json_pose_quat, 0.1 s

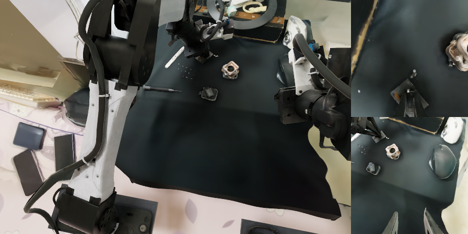R 321 -147 166, 54 21 -82, 31 -95 -4, 33. L 512 55 21, 12 -40 -91, -96 -27 0, 8. Camera 60 6 681, 32 15 -94, 18 -98 -9
{"right": {"position": [0.321, -0.147, 0.166], "rotation": [0.067, -0.942, -0.146, -0.295], "gripper": 0.033}, "left": {"position": [0.512, 0.055, 0.021], "rotation": [0.128, 0.779, -0.589, 0.174], "gripper": 0.008}}

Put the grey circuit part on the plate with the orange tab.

{"right": {"gripper": 0.034}, "left": {"position": [0.512, 0.056, 0.020], "rotation": [0.126, 0.779, -0.590, 0.174], "gripper": 0.007}}
